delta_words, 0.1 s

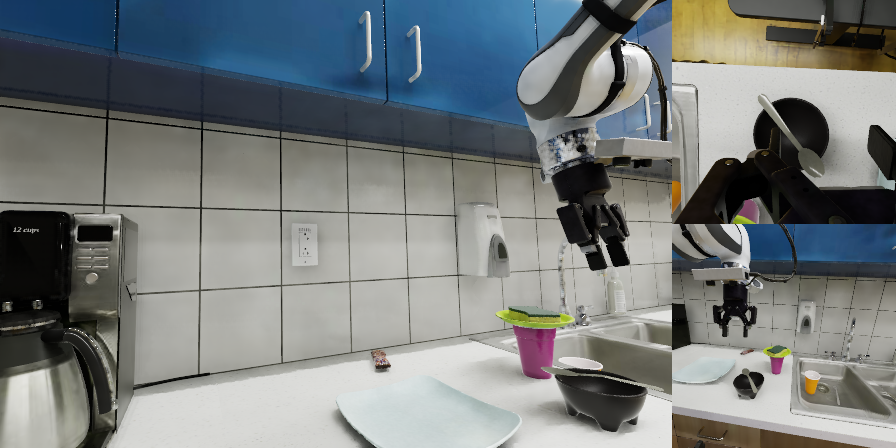R 432 28 528, 13 98 -17, -90 5 -44, 68. Camera 417, 0 -8 100, 100 2 0

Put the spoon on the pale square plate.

R right 3 down 39 away 17 tipaway 2 ccw 12 tipleft 4 close 32
